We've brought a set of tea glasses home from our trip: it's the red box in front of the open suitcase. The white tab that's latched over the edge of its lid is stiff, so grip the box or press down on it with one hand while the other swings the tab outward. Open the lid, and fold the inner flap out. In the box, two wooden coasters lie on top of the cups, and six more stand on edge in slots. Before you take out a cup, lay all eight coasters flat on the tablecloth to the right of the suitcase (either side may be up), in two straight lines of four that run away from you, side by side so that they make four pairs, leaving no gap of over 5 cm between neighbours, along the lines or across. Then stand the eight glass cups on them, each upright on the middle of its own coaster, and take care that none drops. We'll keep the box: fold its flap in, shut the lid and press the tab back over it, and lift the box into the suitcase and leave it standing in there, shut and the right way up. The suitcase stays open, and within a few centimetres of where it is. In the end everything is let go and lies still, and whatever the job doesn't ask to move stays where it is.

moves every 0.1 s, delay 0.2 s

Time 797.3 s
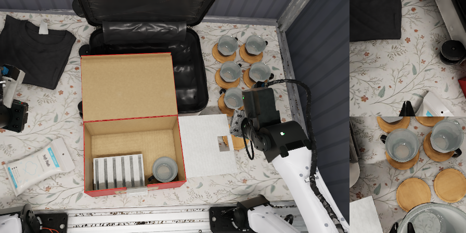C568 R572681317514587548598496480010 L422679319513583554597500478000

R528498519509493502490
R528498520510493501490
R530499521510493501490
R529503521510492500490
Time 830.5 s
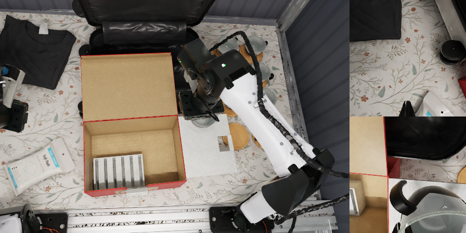C568 R534675316493600501599506516006 L422679319513583554597500478000

R545495513502526498495
R544495513502526498495
R541496512502527498495
R540497511501527498495
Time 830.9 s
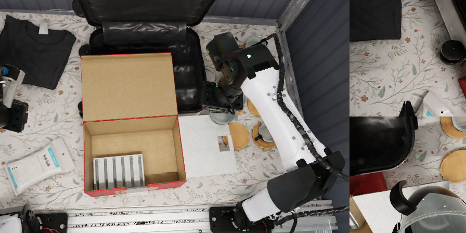C568 R547675321495600500599505488006 L422679319513583554597500478000

R536499510501528497495
R534500510501528497495
R531503509500528497495
R531506509500528497495
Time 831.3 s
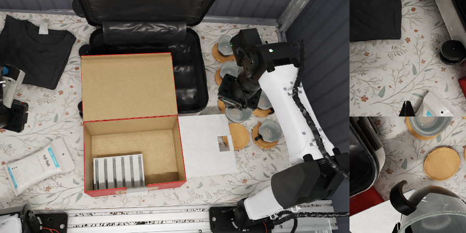C568 R559676325496600501592504461006 L422679319513583554597500478000

R533514510499528497495
R535520510499528497495
R528527506500528498495
R520530503501528498495
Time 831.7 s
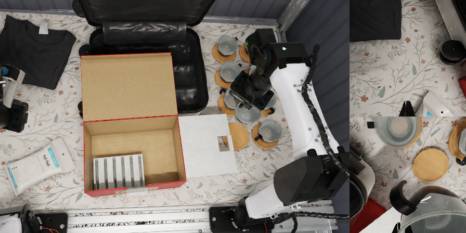C568 R568678327498600500578502438006 L422679319513583554597500478000

R511531500502528498495
R506527501504529497495
R505524502505526497495
R505519504506522497495
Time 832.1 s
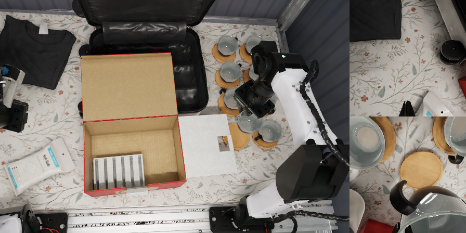C568 R573691325498600494559496419006 L422679319513583554597500478000

R505512506507517497495
R504509507507511497495
R504507507507507498495
R505505507506504498495
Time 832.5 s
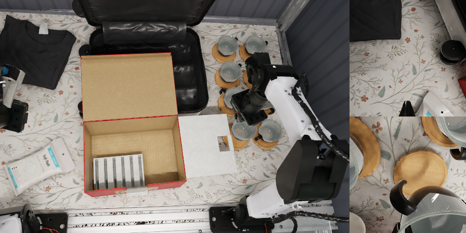C568 R573700323498600493542495409006 L422679319513583554597500478000

R505503506505502498495
R505502506505502498495
R504503505504502498495
R505504504503502498495
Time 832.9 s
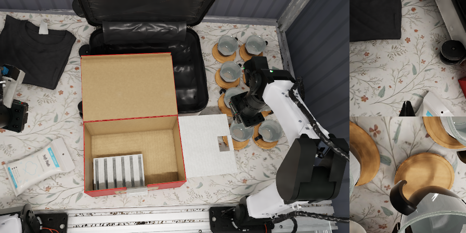C568 R573704324498600496539497408006 L422679319513583554597500478000

R505503504503501498495
R505502503503501498495
R505500503502501498495
R505498503502501498495
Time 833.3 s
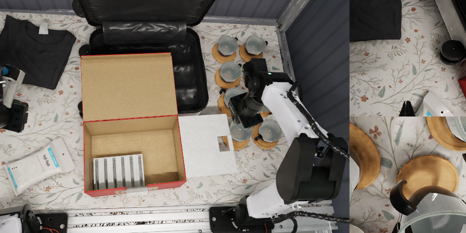C568 R573706324498600497538498408006 L422679319513583554597500478000

R505497503502501498495
R505497503502501498495
R505497502502501498495
R504497502
R503497501
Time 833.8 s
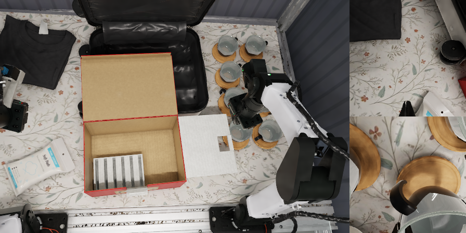C568 R573706324498600497538498408006 L422679319513583554597500478000

R502497501
R501497501
R501497501
R500497500
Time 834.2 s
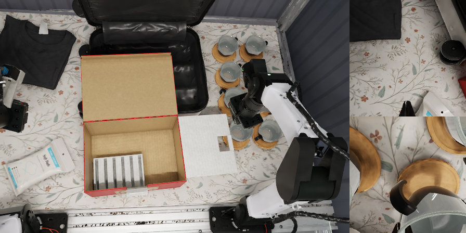C568 R574706324500600498538498408006 L422679319513583554597500478000

hold
hold
hold
hold
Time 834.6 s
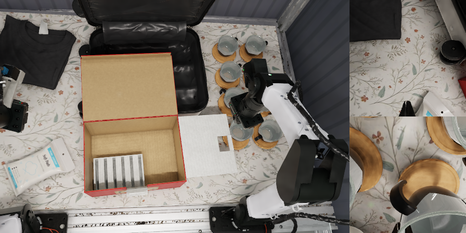C568 R574705325500600499538499407006 L422679319513583554597500478000

hold
R501506499
R502510499
R503513499
R503513499
R503510501
R502510501
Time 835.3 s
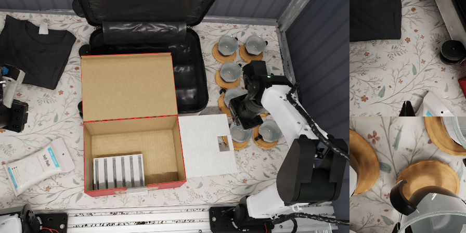C568 R574707324500600499538499407006 L422679319513583554597500478000

R501511502
R501513501
R501512500
R501510500
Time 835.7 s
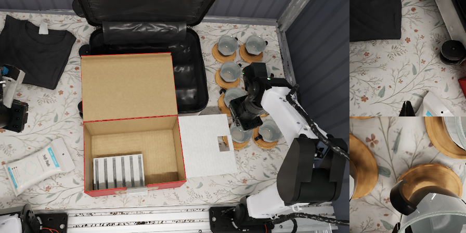C568 R574709324500600500537500407006 L422679319513583554597500478000

R501509500
R500508500
R500508499
R500507498
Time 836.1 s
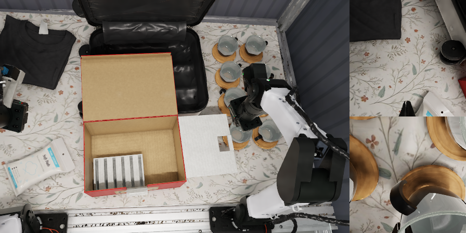C568 R575710324500600501537501407006 L422679319513583554597500478000

R500505498
R500502499
hold
hold
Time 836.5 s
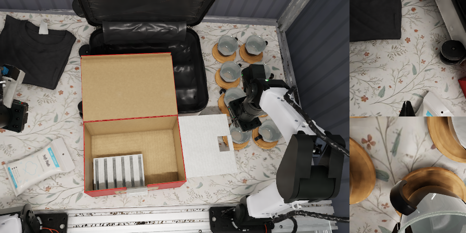C568 R575711324500600499538499407006 L422679319513583554597500478000

R500501500500500500522 L512500492500499500540
R500501500500500500522 L523500483500498500540
R500487500500500500517 L532500475500496500540
R500472500 L532500472499494499540
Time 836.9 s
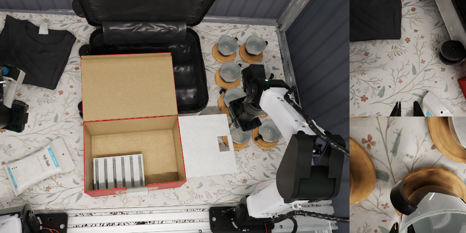C568 R575712324500600499538499408018 L424679318513583555597500477027

R500460500 L528502471498491499536
R499452501502498500500 L526505472497490499517
R499461498507491500500 L525507471497489500500
R499473495510485500500 L523506472497488501500
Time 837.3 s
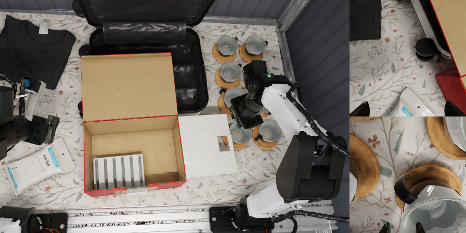C568 R575707325500600499538499408027 L438676310516581557597499474081

R499483494513480500500 L521506473497487501500
R499489498514477500500 L519505474498486501500
R498491504517476500500 L518504475499485501500
R497490509519475501500 L519502476500485501500
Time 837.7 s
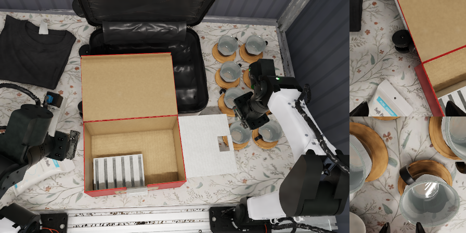C568 R575700323500600506550506414027 L451677301516582555597497475082

R495490510520474501500 L519500478500485502500
R495488511521474502500 L519497481501484501500
R494488512521473502500 L520494483503484501500
R493488513521473502500 L519493482504485500500
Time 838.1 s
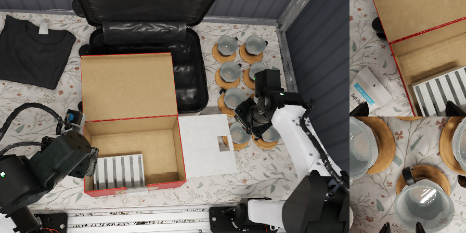C568 R576700321497598518568515428027 L462679292514584553598497478082

R492488513522472502500 L520494482504486501500
R491488513522472502500 L520494482504486501500
R491487513522472502500 L521494483504486501500
R491485514523472502500 L521494483504487501500
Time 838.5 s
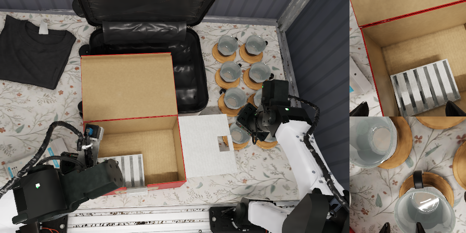C568 R576701321490595530582525449027 L474678284512584553599496484082

R490485514524472502500 L520494483505488501500
R490485513524472502500 L520494483505489502500
R489484513524471502500 L521495482505490502500
R489483513523472502500 L519495484505491503500
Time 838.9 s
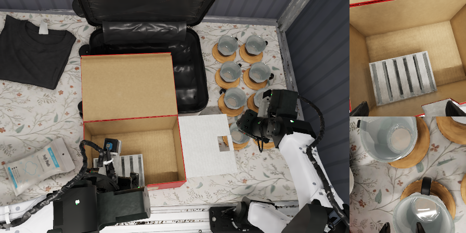C568 R576701321481590540591531473027 L485678276510584554599494490082

R489483512520477502500 L509496491505492503500
R488483511519480502500 L505495494506493504500
R489484510518482502500 L503495496506494504500
R490484509517483502500 L505495495506495505500
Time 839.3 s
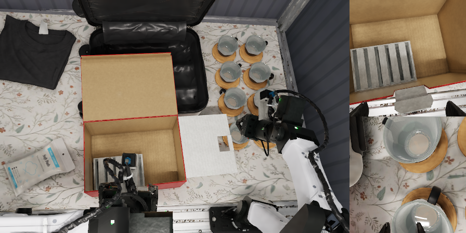C568 R575701322471584546594535497027 L495677269508584554600493496082

R491484509515485502500 L503497496506496505500
R491484509514487502500 L499497499506496506500
R490486507516484502500 L494497502506497505500
R490488506518480503500 L491496505506498506500
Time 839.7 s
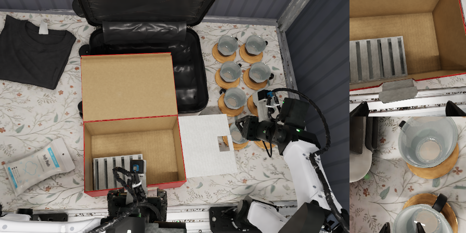C568 R575701322464580549593534512027 L500677266508584554600491499082

R490488505520476503500 L490496506506499506500
R488488506522473503500 L490496506506499506500
R487487505523471503500 L491496506506499506500
R486487504523470503500 L491496506506499505500
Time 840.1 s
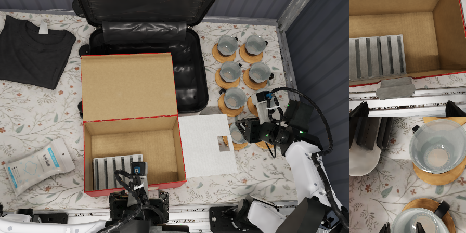C568 R574701322456574551590533529027 L500677265507584554600491501082

R486486503523470503500 L492497505505500505500
R486484502524471503500 L494499504503500504500
R487481504525471503500 L496500502502500503500
R487480503525471504500
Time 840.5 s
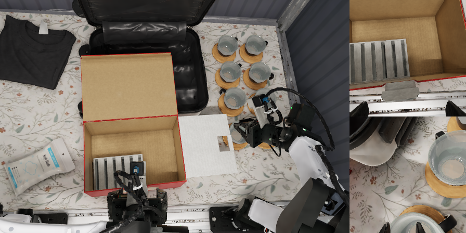C568 R573703322443567547579528555027 L499676266504582558600494501082

R487482502524472504500
R487482500523472505500
R487483499522473505500
R488483498521473506500
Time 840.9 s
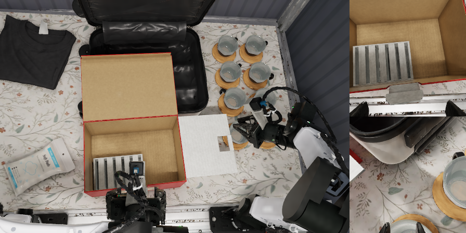C568 R572702322432560542561516577027 L498676267502581559600497501082

R489483497517481506500
R490482497511489506500
R491482498507495507500
R492483500505498507500
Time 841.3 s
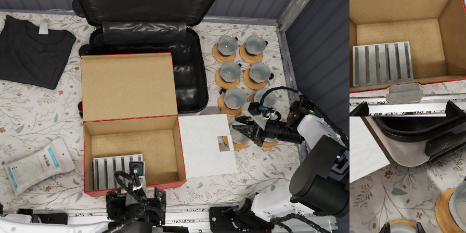C568 R571702322423554533541503591027 L498676267502581559600497501082

R493483502504499507500
R494484502502500507500
R495486502502501506500
R496489502501501505500
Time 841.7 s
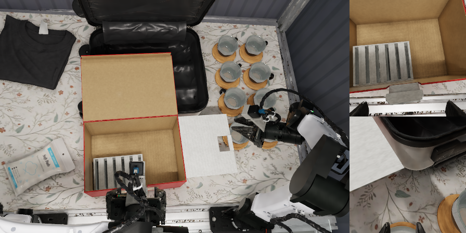C568 R569701321421552532537500593027 L498676267502581559600497501082

R498493501501501503500
R499496500
R500498501
hold
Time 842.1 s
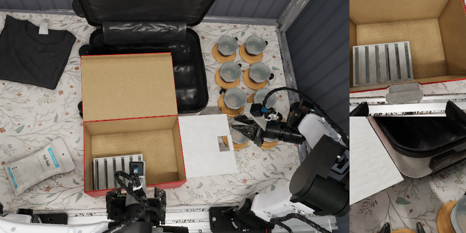C568 R568699322418548533538501593027 L498676267502581559600497501082

hold
hold
hold
hold
